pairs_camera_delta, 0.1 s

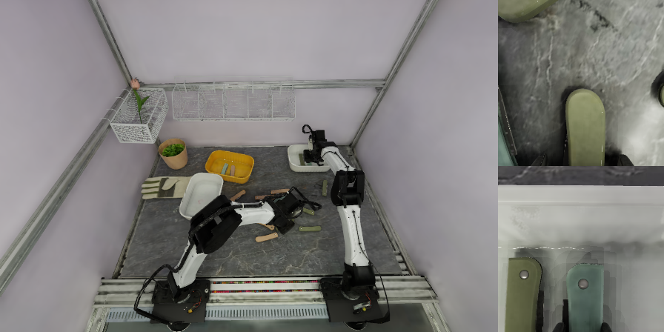R 338 -40 1142, 1 16 99, 100 1 -1, 23. L 160 256 907, 34 41 84, 53 65 -54, 45. Camera 875, 1 -64 -77

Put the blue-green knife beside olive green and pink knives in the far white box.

R: position x=+0 y=-1 z=-1 rotation rx=+0.2 ry=-0.3 rz=+0.3 grip=+13 | L: position x=-1 y=+0 z=+1 grip=-45
